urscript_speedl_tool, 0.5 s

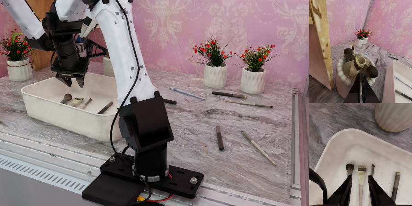R -253 309 897, -1 88 47, 99 6 -8, 36. L -182 246 1074, 99 16 2, 6 -30 -95, 4. Camera 378, 0 39 92, 100 0 0

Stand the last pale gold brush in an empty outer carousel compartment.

speedl(in_tool([-0.014, -0.005, 0.014, -0.02, -0.02, -0.02]), a=5) # right
rq_move(156) # right
speedl(in_tool([-0.001, 0.001, 0.000, 0.00, 0.00, 0.00]), a=5) # left
rq_move(242) # left
